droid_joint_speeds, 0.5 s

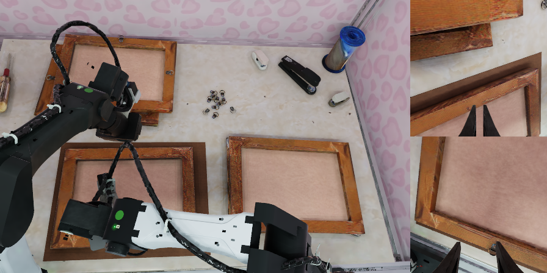R joints 76 122 97 -48 8 60, 138 151 78, 20 25 -95, 27 -94 -19, 44. L joints -22 110 80 -45 14 -11, 369 112 81, 13 -32 -94, -24 -93 29, 9. Camera -8 11 863, 43 -10 -90, -4 -100 9

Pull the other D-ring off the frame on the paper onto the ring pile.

[-0.02, 0.21, 0.17, -0.09, -0.13, 0.18, 0.51, 0.37, -0.50, -0.73, -0.08, 0.23, -0.06, 1.00]
